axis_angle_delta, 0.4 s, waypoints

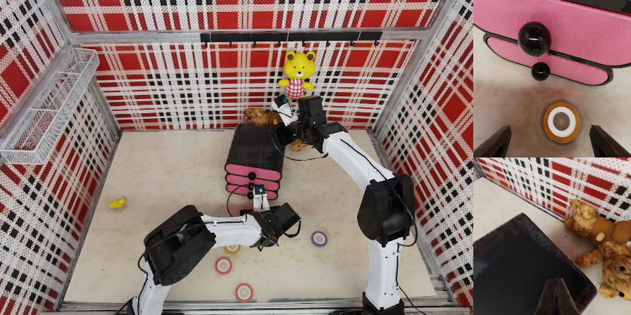R 553 -82 222, 66 47 -59, 58 -81 0, 0. L 325 -17 60, 75 5 -66, 10 -99 3, 77. Camera -124 61 896, 63 -1 -77, -1 -100 0

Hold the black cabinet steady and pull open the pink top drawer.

right position: -0.1 0.6 -3.2; rotation: -0.06 0.14 0.99 1.5
left position: -0.9 -1.7 -1.2; rotation: 0.41 0.91 -0.06 4.8; gripper: 7.6
